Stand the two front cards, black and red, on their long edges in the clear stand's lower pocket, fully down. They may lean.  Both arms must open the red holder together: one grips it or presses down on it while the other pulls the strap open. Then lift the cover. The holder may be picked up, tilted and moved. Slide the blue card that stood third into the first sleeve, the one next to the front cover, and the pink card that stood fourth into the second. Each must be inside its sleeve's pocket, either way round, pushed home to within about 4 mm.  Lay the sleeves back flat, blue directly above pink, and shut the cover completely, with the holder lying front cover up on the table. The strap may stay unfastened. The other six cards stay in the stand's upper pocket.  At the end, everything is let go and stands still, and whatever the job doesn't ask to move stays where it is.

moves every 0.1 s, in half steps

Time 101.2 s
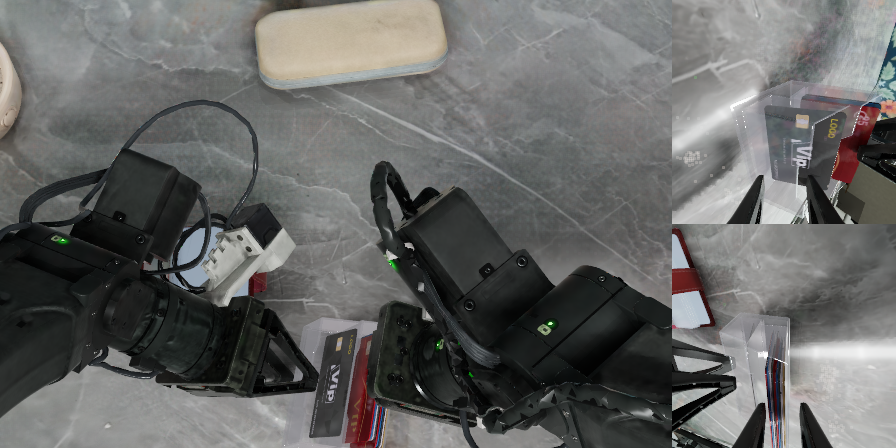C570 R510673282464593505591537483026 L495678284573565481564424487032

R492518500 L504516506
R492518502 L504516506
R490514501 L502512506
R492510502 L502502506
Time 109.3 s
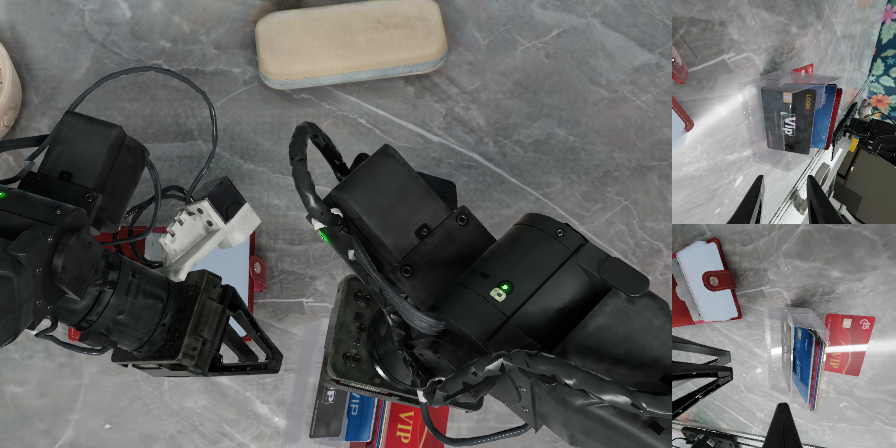C570 R505661283472596505594528483000 L488669286574564480563423486032

R474506499 L502490504
R478502501 L500494500
R480498503
R482494503
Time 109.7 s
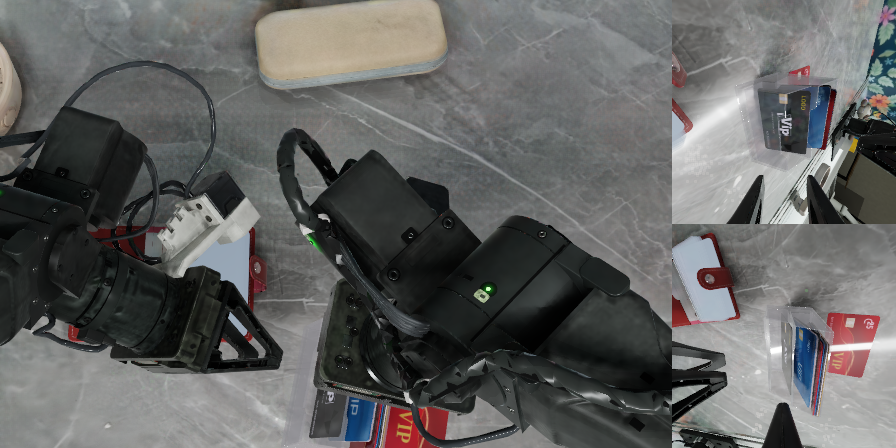C570 R504662283473596505595527483000 L488668286574564481563423485032

R482492503
R482494501
R484494501
R486496499
R490498497
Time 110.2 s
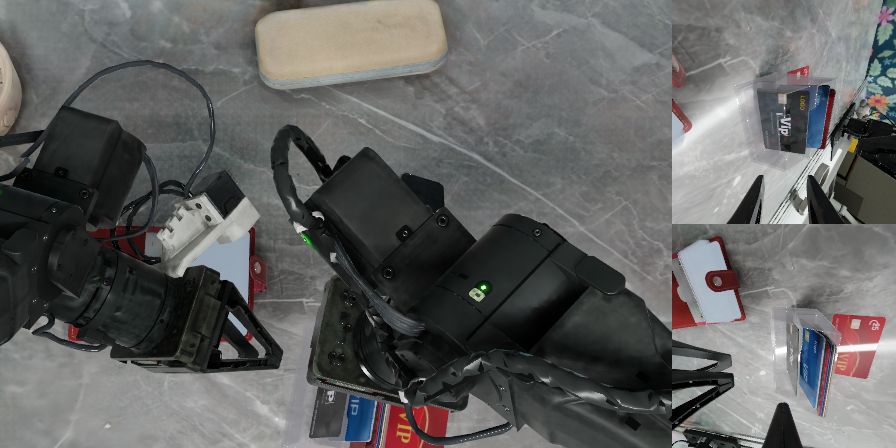C570 R503662283472596505594528482000 L488668286575564480562423486032

R492498498
R496498498
hold
hold
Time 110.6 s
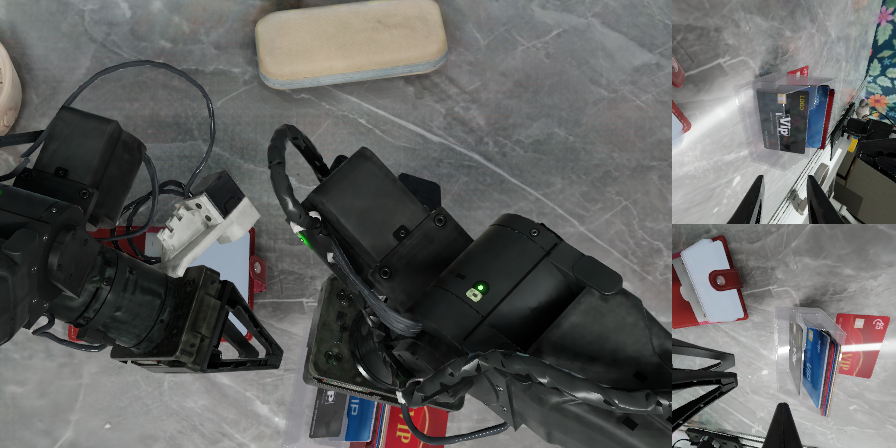C570 R502662283471596505594529482000 L488668286575564480562423486032

hold
hold
R508500498504484498514
R514502497510470499509
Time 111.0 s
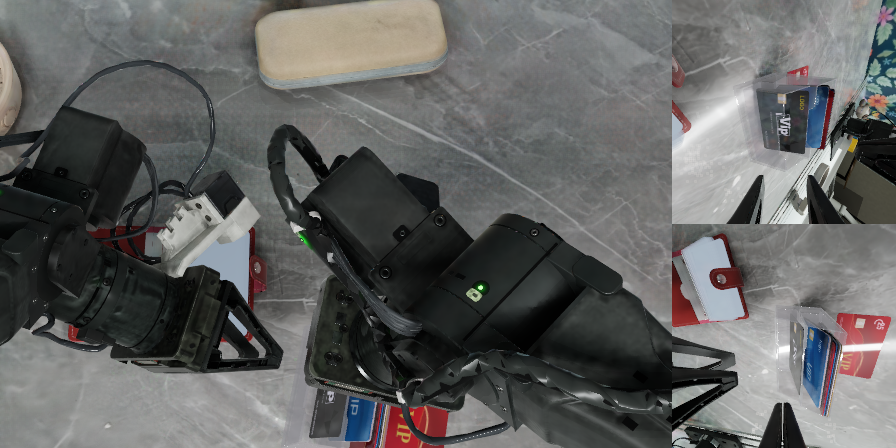C570 R502662283471596505594529485007 L488668286575564480562423486032

R522502495514456497514
R528502496516448497506
R535500492518444497514
R537494492518444497509
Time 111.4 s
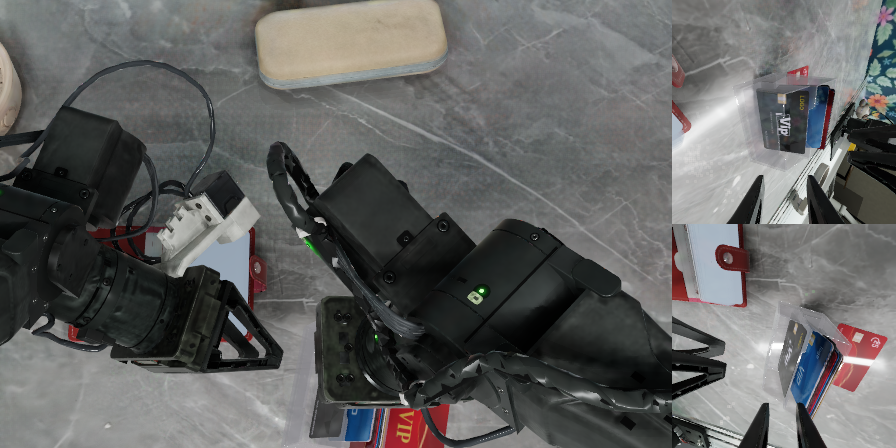C570 R504664282472596503596527509023 L488668286575564480562423486032

R538490494520444499513
R536488494522442499509
R537490492520442499514
R537492492520442499509
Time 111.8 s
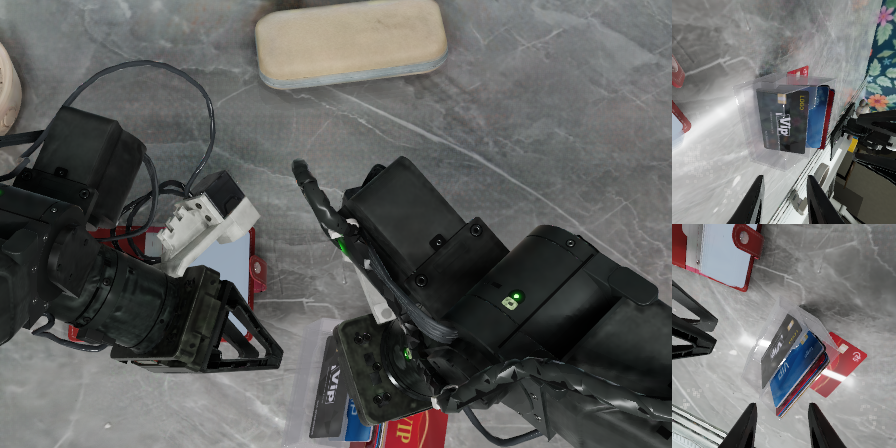C570 R508663281472596504590525536040 L488668286575564480562423486032

R535492492520442499513
R537492490520442499509
R535492490520440499514
R535492490520440499509
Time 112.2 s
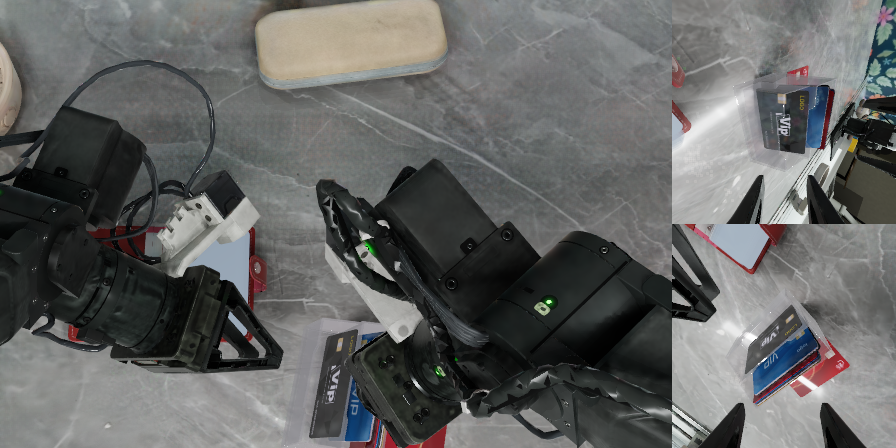C570 R512663281472596504577519561057 L488668286575564480562423486032

R535494490520442499513
R535494490518442499509
R535494490518442499514
R535496490518442499509
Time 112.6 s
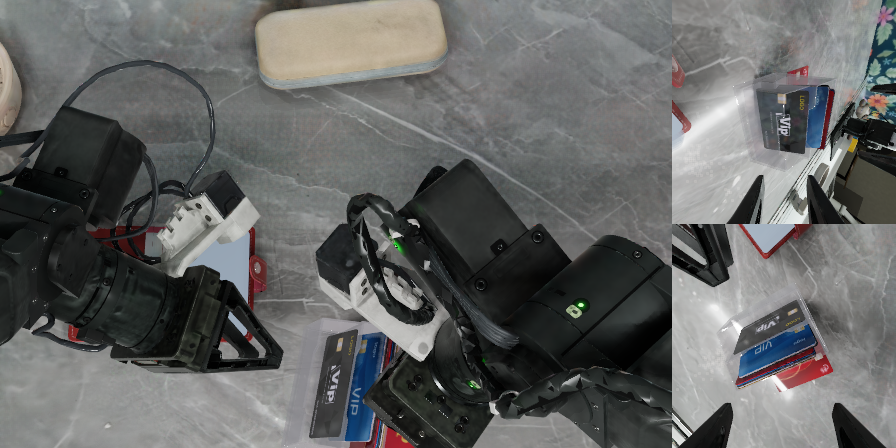C570 R515663280472596505557513581075 L488668286575564480562423486032

R535498486518440499513
R531500486518440499509
R527500487518440499514
R525502489518442499509
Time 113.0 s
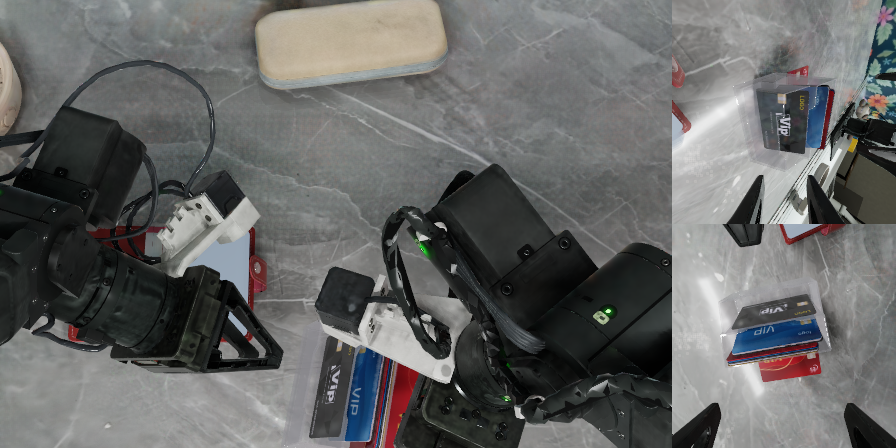C570 R519664280472596505533505594092 L488668286575564480562423486032

R525514489514456501505
R525522489508470500500
R517534489504484502500
R506540492504490502500
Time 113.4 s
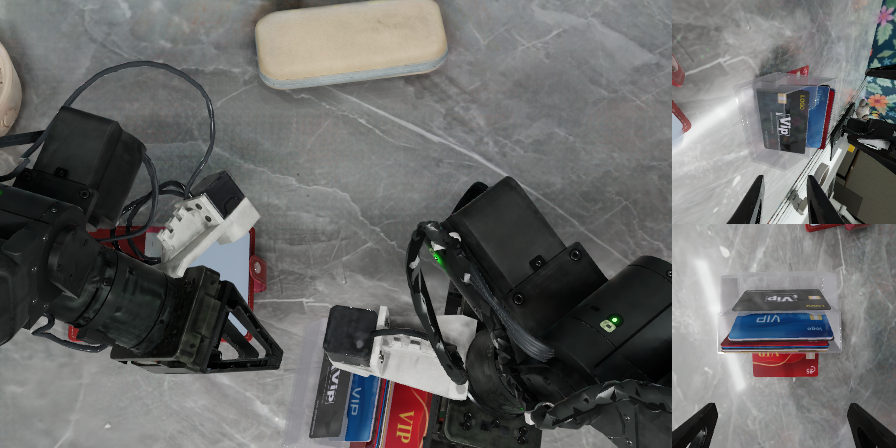C570 R521668279472596505519500598094 L488668286575564480562423486032

R502546494502494502500
R498552496
R498554496
R500556494
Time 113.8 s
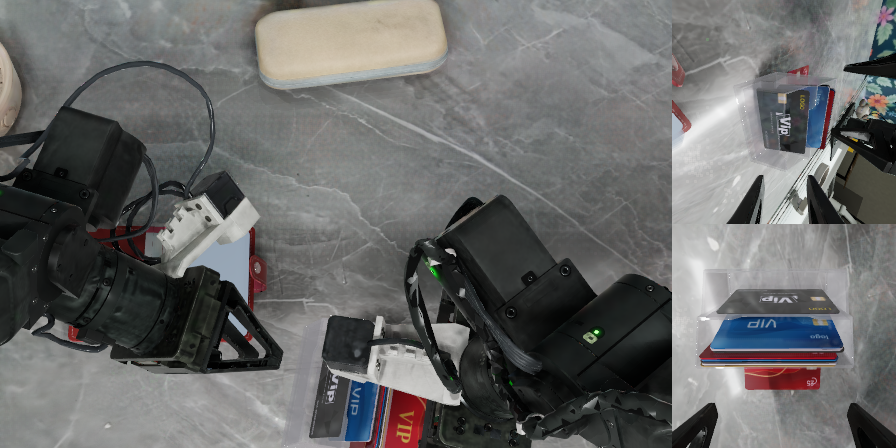C570 R520674280471595506518499598094 L488668286575564480562423486032

R502548492
R502534492
R503530490
R505530488
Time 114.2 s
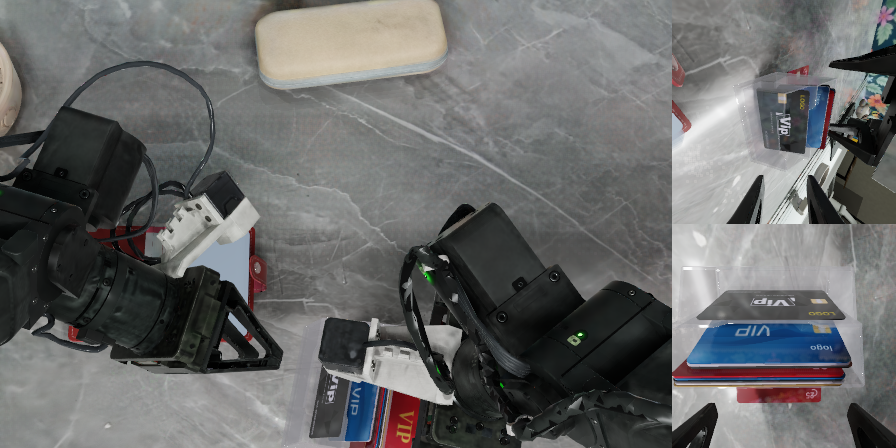C570 R519678281470595507518498598094 L488668286575564480562423486032

R505534486
R507534484
R507534484
R507532484
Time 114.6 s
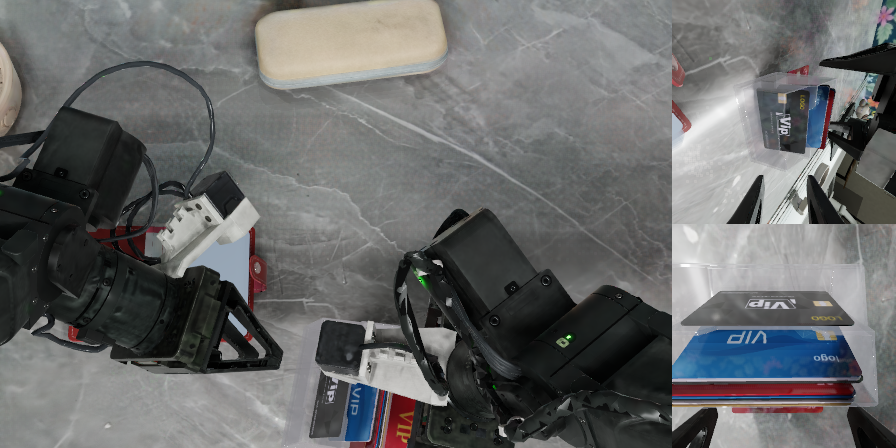C570 R519680281470595507517498598094 L488668286575564480562423486032

R509526482
R509522482
R511516483
R511516483494500498500
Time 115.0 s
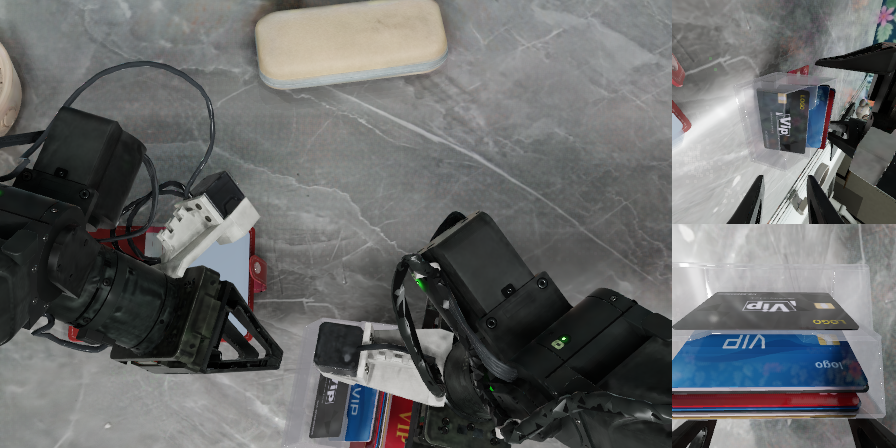C570 R518682281470595508517498598094 L488668286575564480562423486032

R511516481494500498500
R511516481494500498500
R511512485494500498500
R504504492
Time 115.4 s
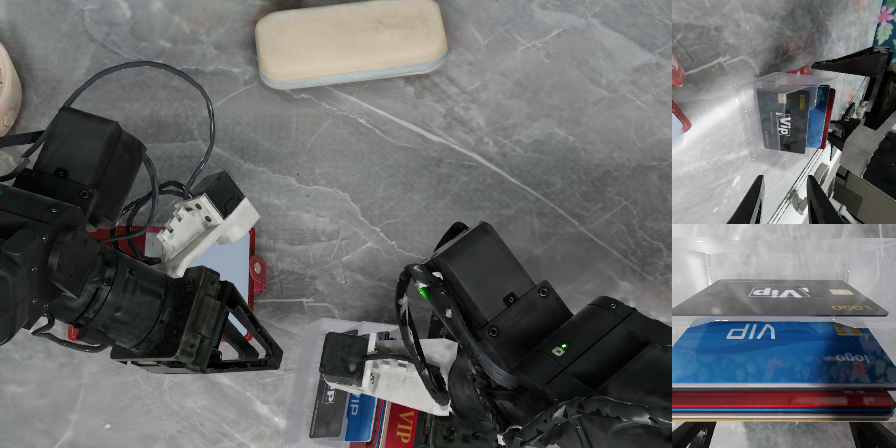C570 R519684280471595506517499599094 L488668286575564480562423486032

R500500496
R502500496
R502500496
hold
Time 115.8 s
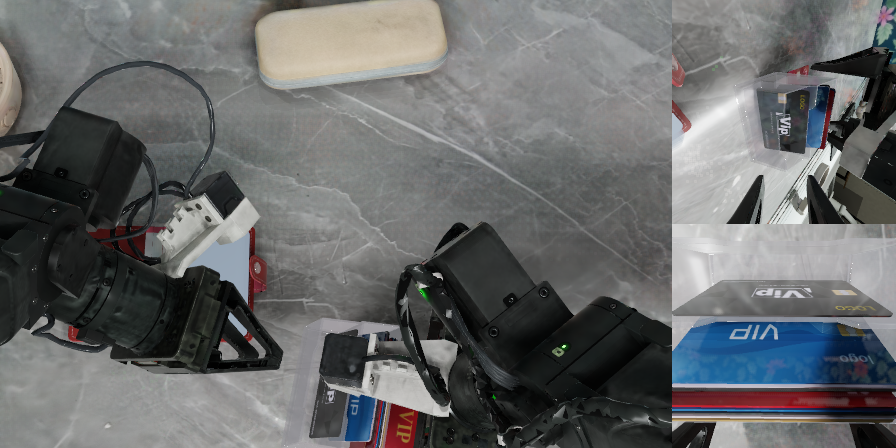C570 R519684279470595505517500599094 L488668286575564480562423486032

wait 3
R502506500
R502510502
R502514504
R500516508
R500518508
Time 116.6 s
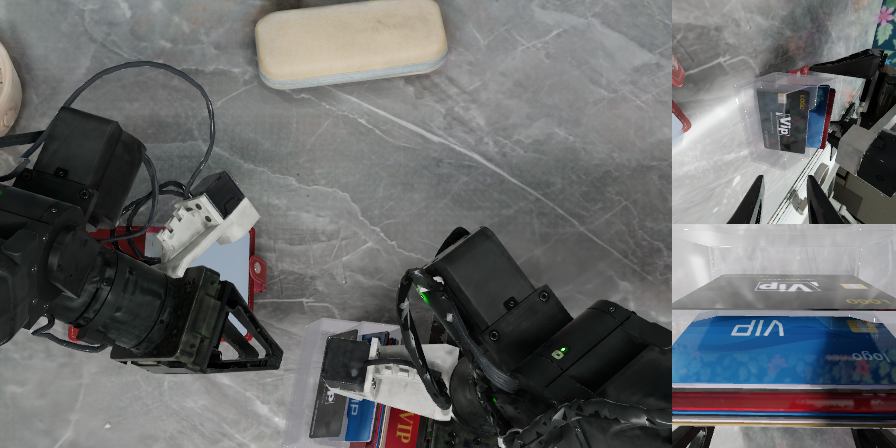C570 R520685279471596504517501599094 L488668286575564480562423486032

R500518508
R498518506
R498516508
R498516508
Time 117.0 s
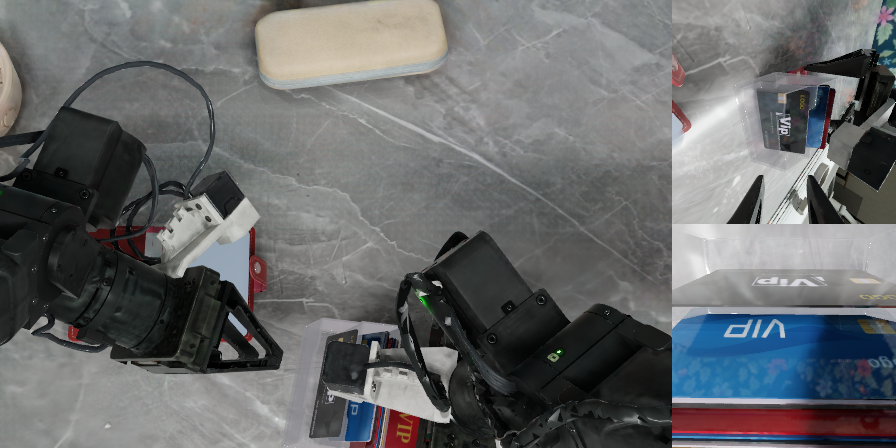C570 R520687278471596504517501599094 L488668286575564480562423486032

R498516506
R498512506
R498510506
R498508508
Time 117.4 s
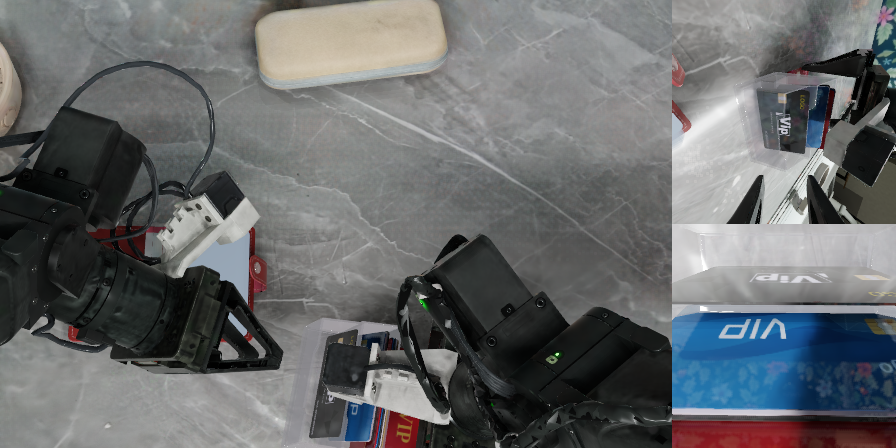C570 R520688278471596504517501599094 L488668286575564480562423486032

R498508508
R500508506
R500506506
R500506504
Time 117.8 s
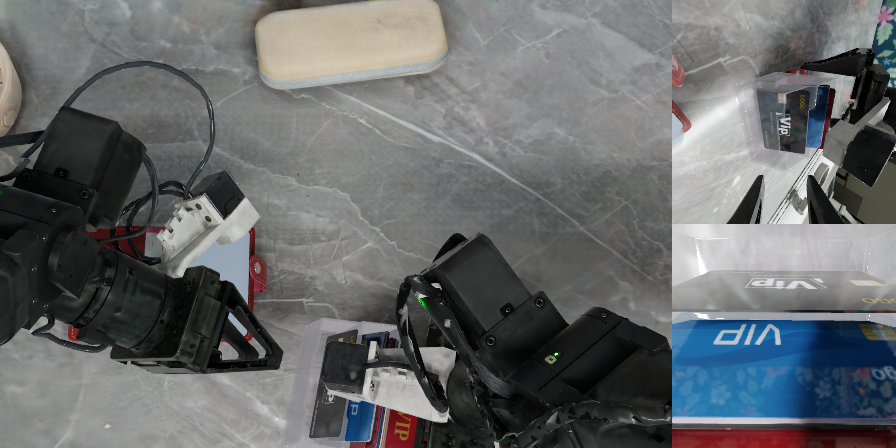C570 R519688279470595505517500599094 L488668286575564480562423486032

R500506502
R502506500
R504506498
R504504496
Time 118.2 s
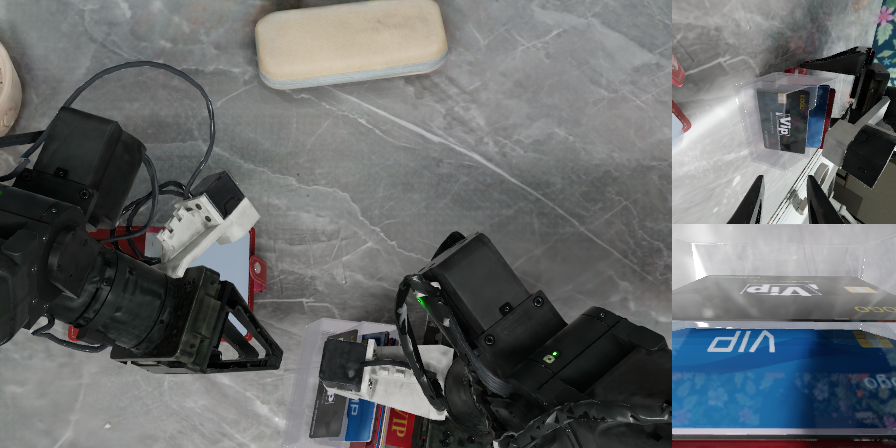C570 R519688280469595506516499599094 L488668286575564480562423486032

R504504496
R504504496
R504504496
R504504496
R504504496
R504504498
R502502498
R504498498
R504492498
R504488498
R506484498
R506484502
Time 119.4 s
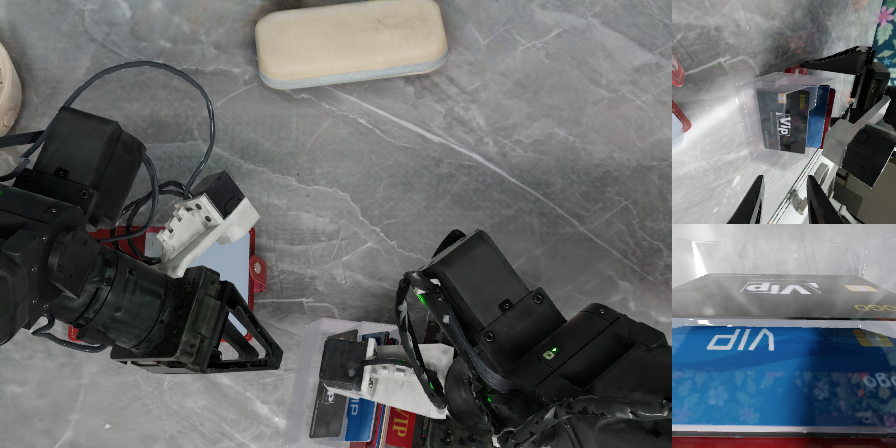C570 R519688280470595505516500599094 L488668286575564480562423486032

R504484504
R502486508
R499486512
R497490512
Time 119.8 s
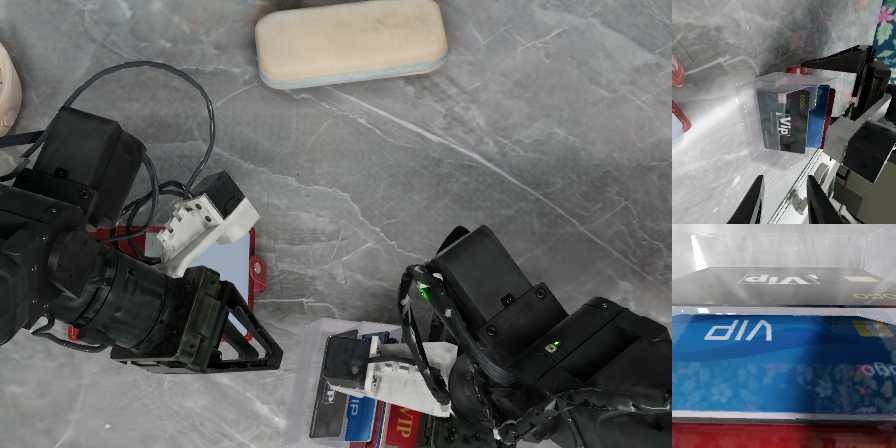C570 R520688280471596504517501599094 L488668286575564480562423486032

R497494512
R495498510
R496500508
R496504508
R496508506
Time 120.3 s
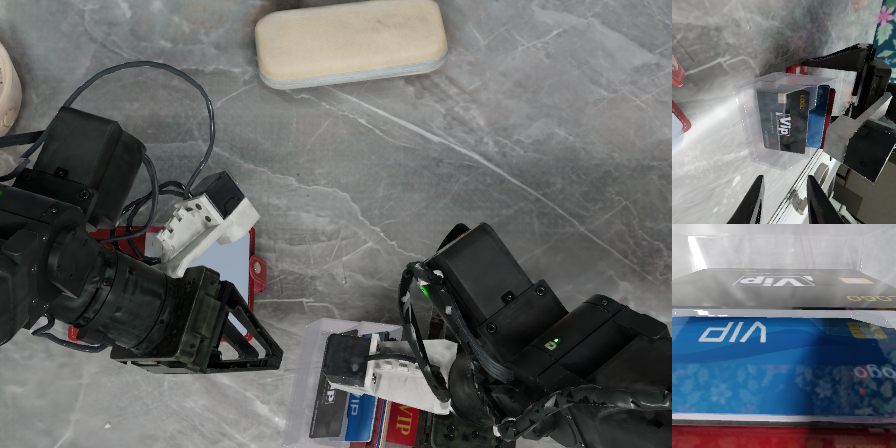C570 R520688280470595504516501599094 L488668286575564480562423486032

R498508504
R500506502
R502506498
R502506498
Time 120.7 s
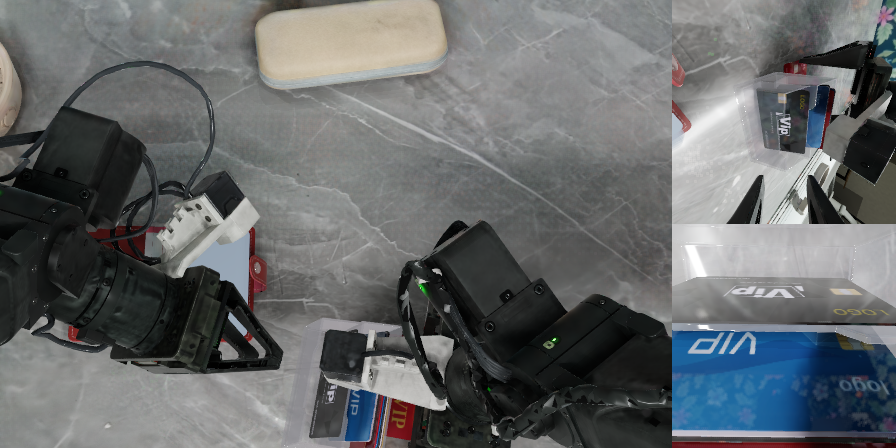C570 R519688281469595506516499599094 L488668286575564480562423486032

R502506496
R504506496
R504506496
R504506496
R504506494
R504506494
R504506494
R506504494
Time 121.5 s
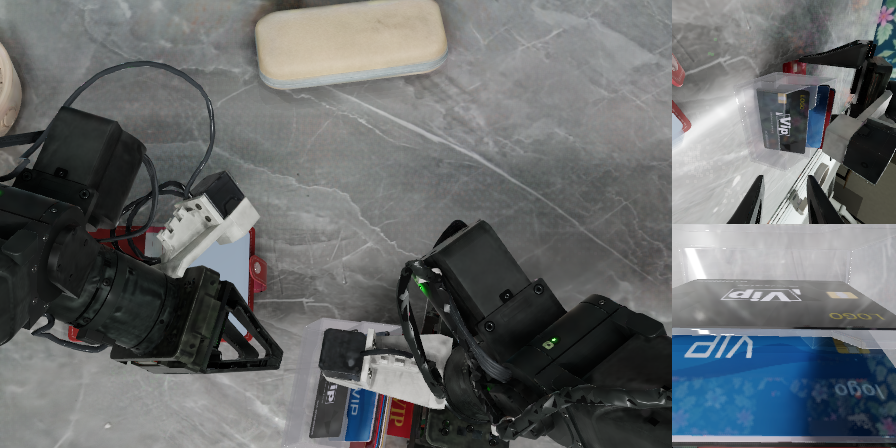C570 R519688282469595506516499599094 L488668286575564480562423486032

R506504494
R516506493
R525506491
R535504488
R545504487
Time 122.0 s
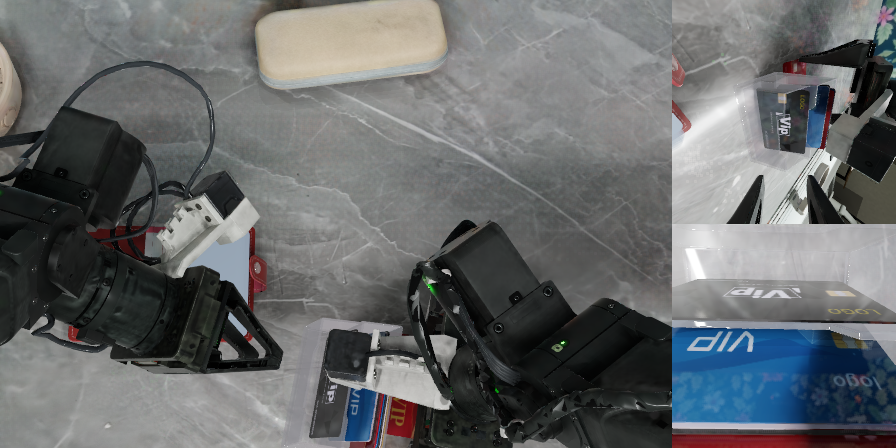C570 R519688282466594507516499599094 L488668286575564480562423486032

R549504485496502492500
R551502483497502490500
R541496484497502490500
R535488486497502490500
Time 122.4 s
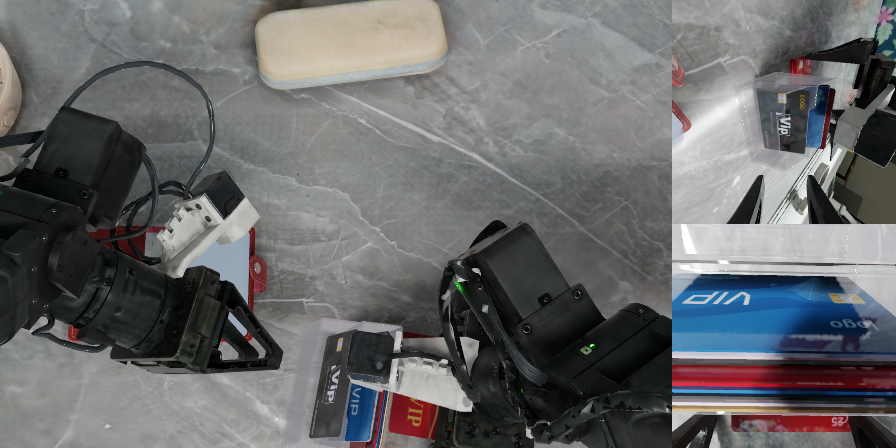C570 R523688281466594507516499599094 L488668286575564480562423486032

R529482488497502490500
R525476489496502492500
R521468491496502492500
R516462497
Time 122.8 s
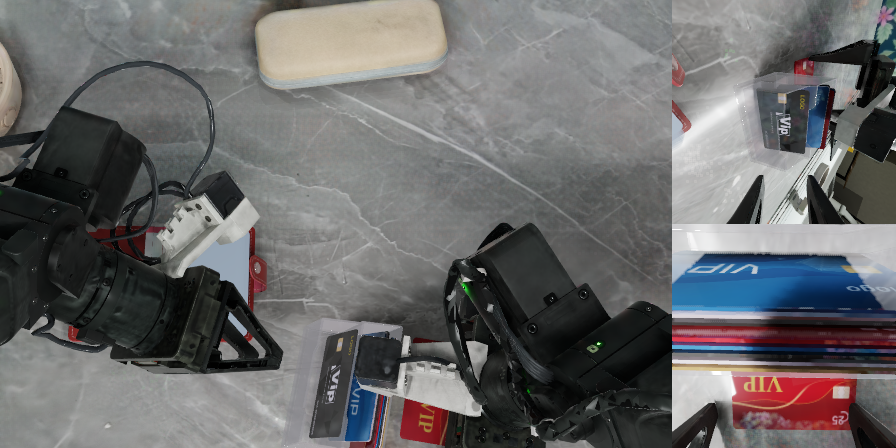C570 R525688280469595504516501599094 L488668286575564480562423486032

R510464501
R506464506
R501466510508502502500
R499466512508502502500
